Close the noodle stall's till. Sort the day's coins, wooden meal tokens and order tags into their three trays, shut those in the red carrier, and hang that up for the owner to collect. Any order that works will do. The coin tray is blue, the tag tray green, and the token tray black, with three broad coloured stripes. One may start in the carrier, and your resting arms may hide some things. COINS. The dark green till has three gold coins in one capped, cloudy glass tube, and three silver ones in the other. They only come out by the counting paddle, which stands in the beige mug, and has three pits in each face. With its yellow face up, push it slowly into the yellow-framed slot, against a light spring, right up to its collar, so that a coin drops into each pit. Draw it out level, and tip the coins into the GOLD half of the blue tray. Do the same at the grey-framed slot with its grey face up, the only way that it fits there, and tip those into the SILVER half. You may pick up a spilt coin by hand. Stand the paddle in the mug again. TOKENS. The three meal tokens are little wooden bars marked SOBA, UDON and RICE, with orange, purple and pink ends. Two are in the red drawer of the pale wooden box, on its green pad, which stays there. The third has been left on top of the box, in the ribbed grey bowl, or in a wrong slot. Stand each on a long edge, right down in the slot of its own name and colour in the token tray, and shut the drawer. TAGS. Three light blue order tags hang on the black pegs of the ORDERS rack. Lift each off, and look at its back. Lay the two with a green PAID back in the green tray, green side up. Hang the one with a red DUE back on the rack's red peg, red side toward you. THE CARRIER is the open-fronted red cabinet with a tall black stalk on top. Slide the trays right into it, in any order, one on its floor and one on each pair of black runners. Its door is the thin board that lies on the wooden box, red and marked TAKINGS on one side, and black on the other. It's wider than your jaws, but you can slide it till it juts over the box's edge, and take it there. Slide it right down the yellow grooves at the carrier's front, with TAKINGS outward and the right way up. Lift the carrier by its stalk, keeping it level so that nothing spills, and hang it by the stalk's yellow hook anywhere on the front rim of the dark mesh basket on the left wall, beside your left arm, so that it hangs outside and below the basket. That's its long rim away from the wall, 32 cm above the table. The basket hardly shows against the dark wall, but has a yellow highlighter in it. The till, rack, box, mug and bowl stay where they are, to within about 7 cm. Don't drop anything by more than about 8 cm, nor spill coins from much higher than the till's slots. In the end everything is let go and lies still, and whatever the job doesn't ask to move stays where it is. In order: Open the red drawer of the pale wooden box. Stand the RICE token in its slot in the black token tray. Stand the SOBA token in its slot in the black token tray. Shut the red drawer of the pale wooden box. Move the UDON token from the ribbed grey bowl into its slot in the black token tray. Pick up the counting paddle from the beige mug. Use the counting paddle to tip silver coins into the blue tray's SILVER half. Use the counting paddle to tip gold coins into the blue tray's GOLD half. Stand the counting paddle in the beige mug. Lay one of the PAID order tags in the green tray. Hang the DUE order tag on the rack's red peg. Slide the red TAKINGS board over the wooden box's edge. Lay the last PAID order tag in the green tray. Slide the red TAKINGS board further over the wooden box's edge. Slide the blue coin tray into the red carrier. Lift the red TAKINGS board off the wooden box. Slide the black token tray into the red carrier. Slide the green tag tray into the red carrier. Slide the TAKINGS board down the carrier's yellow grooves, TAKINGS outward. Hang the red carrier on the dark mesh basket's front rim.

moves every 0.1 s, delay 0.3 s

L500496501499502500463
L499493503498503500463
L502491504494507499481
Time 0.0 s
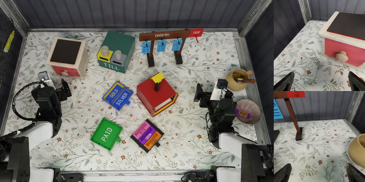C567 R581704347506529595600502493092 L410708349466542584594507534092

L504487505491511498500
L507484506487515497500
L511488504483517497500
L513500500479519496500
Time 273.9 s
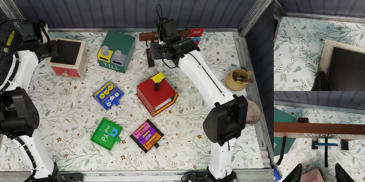C567 R527687380492581559599500514054 L405702390491581558599501513000

R509506496496503498500 L500502499
R509506496496503498500 L500502499
R508506495497502498500 L500502499
R508505495497502498500 L500502499
R508505495497502498500 L500502500
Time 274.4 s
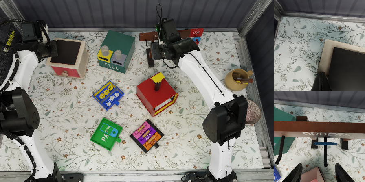C567 R527687380492581558599500514054 L405702390491581558599501513000

R507503496497502498500 L500502499
R505502496498502499500 L500502500
R503500497
hold
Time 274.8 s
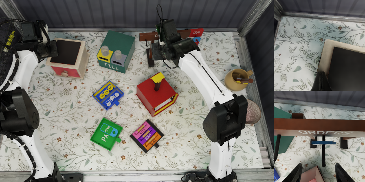C567 R529688379493582557599499513054 L405702390491581558599501513000

hold
hold
R499498500
R499498500
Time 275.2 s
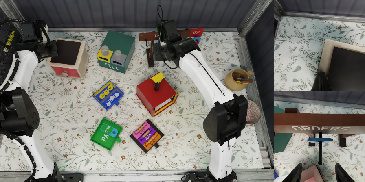C567 R530689378495583556599498512054 L405702390492581558599501513000

R499498500
hold
R499498501
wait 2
R503499509502500500500 L508502500
R506499517504500501500 L516503500500501499500
R504502524505499501500 L519503500
R499504530505498502500 L520503499
R493507529505497502500 L524503498
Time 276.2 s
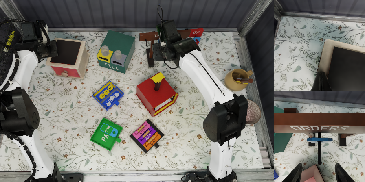C567 R530689378495583556599499511054 L405702390492581558599501513000

R489508525504497501500 L527504498
R488506518502497501500 L530504497500502497500
R488503516502498500500 L534503496500503497500
R490501510 L536503496499504496500
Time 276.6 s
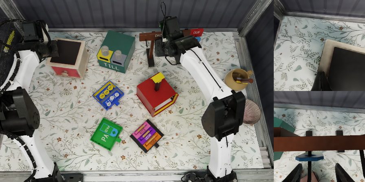C567 R532691385496581558600499509054 L405702390489581558599503515000

R494503505 L537504496499504496500
R496504502 L535503496499505495500
R496504502 L534503496499505495500
R496504502 L535504496499506495500
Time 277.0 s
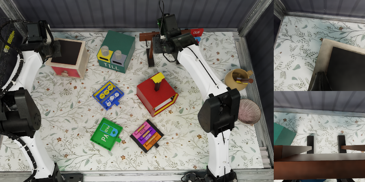C567 R530691389495580560600500509054 L407702389486580558598505517000

R496504502 L535503495499506495500
R497505502 L535503495499506495500
R497503500 L535504494499506495500
R498501500 L533503494499506495500
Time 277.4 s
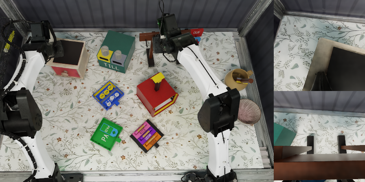C567 R530691389495580560600500509054 L409702389485580558598505518000

R498499500 L531503494499506495500
L530504495499506495500
L528503495499506495500
L528503496499506495500
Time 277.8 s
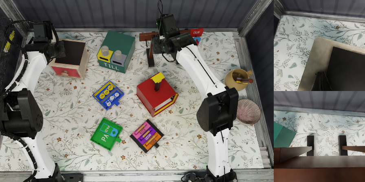C567 R530692390495580559600499510054 L411702389485580558598506518000

L528503496499506495500
L528504496499506495500
L527503496499506495500
L527503496499506495500
L527503496499506495500
L527503496499506495500
L527503496499506495500
L527503496499506495500
L527503496499506495500
L528503496499506495500
L500500500500500500500
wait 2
L505500500
R500500500500500500495 L505500500
R500500500500500500495 L504500500
R500500500500500500494 L504500500
R500500500500500500494 L504500500
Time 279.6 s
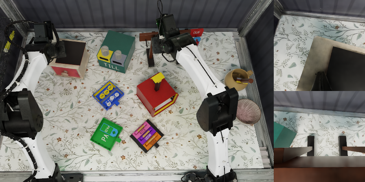C567 R529692390495580560599499510053 L412702389485580558598505518000

R500500500500500500494 L504500500
R500500500500500500494 L504500500
R500500500500500500494 L504500500
R500500500500500500494 L504500500
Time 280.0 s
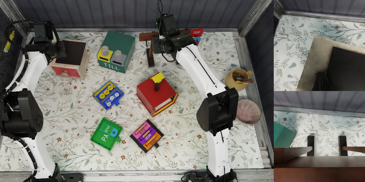C567 R529692390495580560599499510046 L412702389485580558598505518000

R500500500500500500494 L504500500
R500500500500500500494 L504500500
R501500500500500500494 L504500500
R501500500500500500495 L504500500
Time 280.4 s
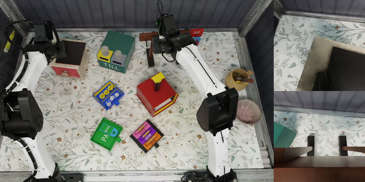C567 R529692390495580560599499510037 L412702389485580558598505518000

R501500500500500500495 L504500500
R499497497500500500507 L507499499
R498495493 L510498498
R499493492501501500500 L512498498
R499491490502501501500 L514498498
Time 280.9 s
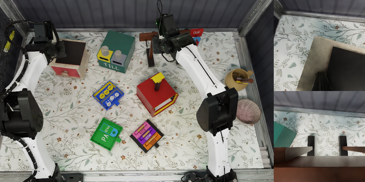C567 R529692390495580560599499510036 L412702389485580558598505518000

R499491487 L516497497
R500491483 L517497497501500499500
R500490481 L520497497
R500490480499500501500 L522497497
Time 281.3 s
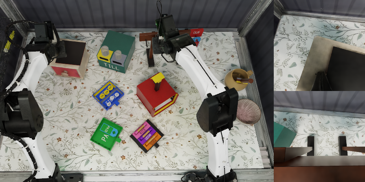C567 R529692390495579561599498510036 L412702388484580558598506519000

R501489480498500501500 L524497497501503498500
R502488479498501500500 L526497497501504497500
R502487478 L527498497501504497500
R503485478 L528499497501505496500
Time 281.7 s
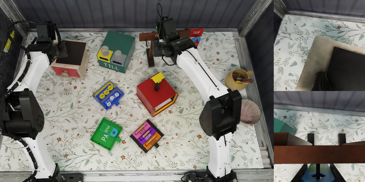C567 R529692386496579561599497510036 L412702388480580557597508522000

R503483479 L528499497500505495500
R503482480 L527499498500505495500
R503482481 L527500498500506495500
R502481485 L527500498500506495500
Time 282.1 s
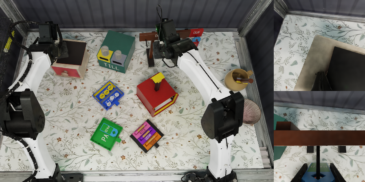C567 R530691383496580560599497510036 L413702388478579557597510523000

R502478487502501503500 L527500498500506495500
R502477488502501503500 L527500498500506495500
R502475489503500503500 L527500498500506495500
R501477490503500503500 L527500498500506495500
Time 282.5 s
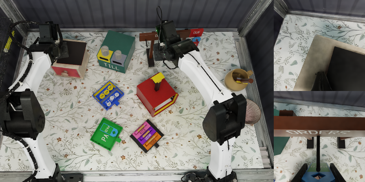C567 R530690380497582558599496511036 L413702388478579557597510523000

R501479492503500503500 L527500498500506495500
R500482492502500503500 L527500498500506495500
R500485492502500503500 L527500498500506495500
R500485493502500503500 L527500498500506495500
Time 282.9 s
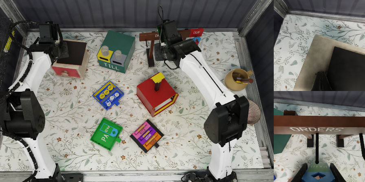C567 R531688379497581558599496511036 L413702388478579557597510523000

R500484493502500503500 L526500498500506495500
R499484495503500503500 L527500498500506495500
R499489497502501502500 L526500498500506495500
R499497498 L526500498500506495500
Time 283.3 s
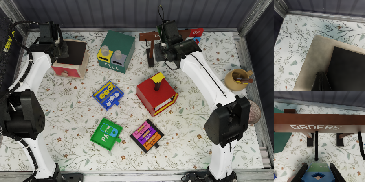C567 R531687378497581558599497511036 L413702388478579557597510523000

R498503500 L527500498500506495500
R499505501 L526500498500506495500
R500504501 L526500498500506495500
R500504501 L526500498500506495500
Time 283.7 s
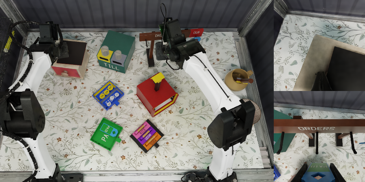C567 R531683377495580560599499510036 L413702388478579557597510523000

R500504501 L526500498500506495500
R500504501 L526500498500506495500
R500504501 L526500498500506495500
R500504501 L526500498500506495500
R500504501 L526500498500506495500
R500500500 L500500500500500500500
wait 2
R500499502 L504500500
R500498502 L504500500
R500498502 L503500500
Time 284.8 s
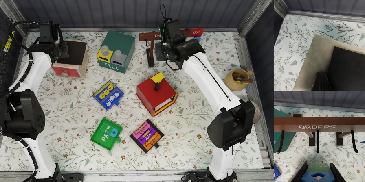C567 R531683376495580560599499510036 L413702388478579557597510523000

R500497502 L503500500
R500498502 L503500500
L503500500
L503500500
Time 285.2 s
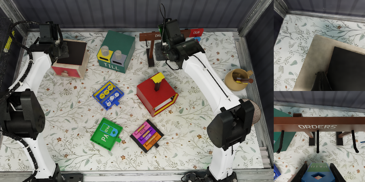C567 R531683376495580559599498510036 L413702388478579557597510523000

L503500500
R493499497500499500500 L501497499500502498500
R485498494500498500500 L499494499500504497500
R473493489500495500500 L501493500501505496500
R465488486500493500500 L502491501501506496500
R468488486500494500500 L502490501502506496500
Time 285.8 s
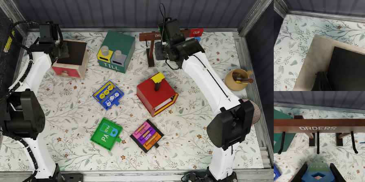C567 R530682376495580560599498510036 L413702388479580557597510523000

R469489483499493501500 L502492501502506497500
R470493480498492501500 L503493502502506497500
R468494478497491501500 L504494501501506497500
R473496481498492501500 L504495501501505497500
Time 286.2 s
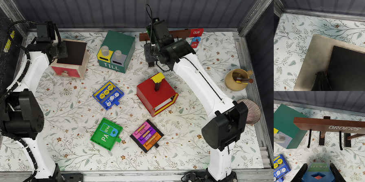C567 R518678373490579560598499518036 L413702388484581557598506519000

R474499476499490502500 L504496501501505497500
R476501470500488503500 L505497501501505497500
R474500463501486504500 L506499501501505497500
R479488471504488506500 L506499502501505497500
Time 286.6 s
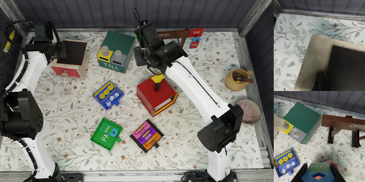C567 R508676367485579559596499526036 L413702388487581557599504517000

R479481472507487509500 L505499501501504498500
R481484472508487510500 L505498501501504498500
R481493465507485509500 L505499501501503499500
R483492474506487508500 L505498501501503499500
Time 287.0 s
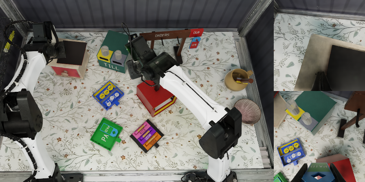C567 R501682357479582554593500537036 L413702388490582557599502515000

R480492473506486509500 L505498501501503499500
R479493471507486510500 L505499501501503499500
R481498463506485510500 L505498501501503499500
R482493471506487509500 L505498501501503499500
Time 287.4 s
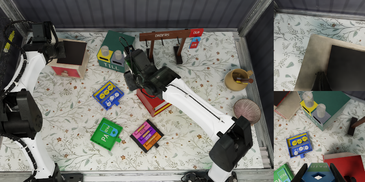C567 R497684347470580553589503546036 L413702388490582557599502514000

R481491472507486510500 L505499501501503499500
R481493472507486511500 L505499501501503499500
R481498464506484511500 L505499501501503499500
R483494471506487509500 L505499501501503499500
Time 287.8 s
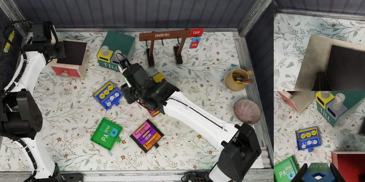C567 R492689337461578550583506556036 L413702388490582557599502514000

R481494472506487510500 L505499501501503499500
R481495471507487510500 L505498501501503499500
R481501464507485510500 L505499501501503499500
R484497471506487509500 L505498501501503499500
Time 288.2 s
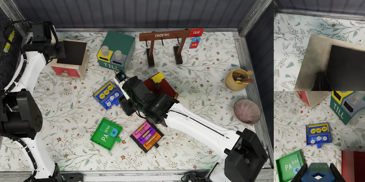C567 R488693327452575546576508565036 L413702388490582557599502514000

R483497474508488509500 L505499501501503499500
R482498474510489510500 L505499501501503499500
R482503469511489509500 L505498501501503499500
R481509468510488508500 L505498501501503499500
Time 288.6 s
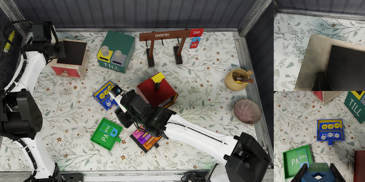C567 R484698317445572542568509573036 L413702388490582557599502514000

R481509474511490508500 L505498501501503499500
R482511479511491507500 L505499501501503499500
R484511484509493506500 L505498501501503499500
R486512485508494505500 L505498501501503499500
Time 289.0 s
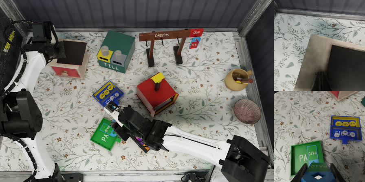C567 R479705306438568539558507581036 L413702388490582557599502514000

R488509488508495505500 L505498501501503499500
R489506488508495505500 L505498501501503499500
R491505489507495505500 L505499501501503499500
R493504491506496504500 L505499501501503499500
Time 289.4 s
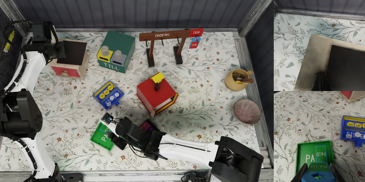C567 R475710299434564538552504585036 L413702388490582557599502514000

R494503493506497504500 L505498501501503499500
R495502494505497503500 L505499501501503499500
R496502494505497503500 L505499501501503499500
R497502494504497503500 L505498501501503499500
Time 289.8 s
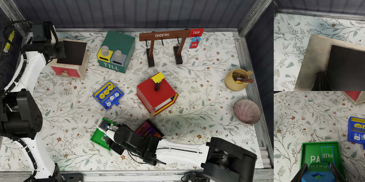C567 R472713296431561538549501587036 L413702388490582557599502514000

R497503494504497503500 L505499501501503499500
R498502495504497503500 L505499501501503499500
R499501497503498502500 L505498501501503499500
R500499498503498502500 L505498501501503499500
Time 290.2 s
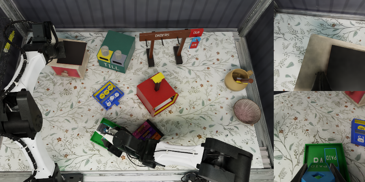C567 R470714294429559538547500588036 L413702388490582557599502514000

R501499499502498502500 L505499501501503499500
R501499499502498502500 L505499501501503499500
R502500498 L505498501501503499500
R502500498 L505498501501503499500
